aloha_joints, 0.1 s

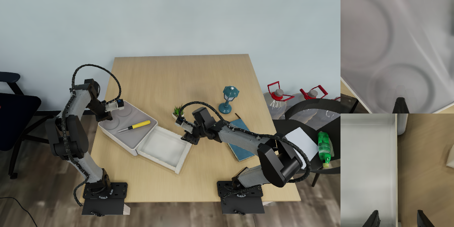R joints 37 79 42 -17 -17 -22, 243 -68 90, 27 57 -78, 90 -44 -1, 43. L joints 7 99 80 -68 13 77, 330 314 120, 9 -22 -97, -94 -35 0, 0. Camera -195 -15 930, 56 2 -83, -1 -100 -3
[0.130, 1.735, 1.399, -1.178, 0.231, 1.337, 0.00, 0.643, 1.385, 0.739, -0.304, -0.298, -0.378, 0.47]

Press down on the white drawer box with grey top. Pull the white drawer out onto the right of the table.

[0.130, 1.735, 1.400, -1.180, 0.231, 1.337, 0.00, 0.645, 1.393, 0.738, -0.296, -0.294, -0.374, 0.46]
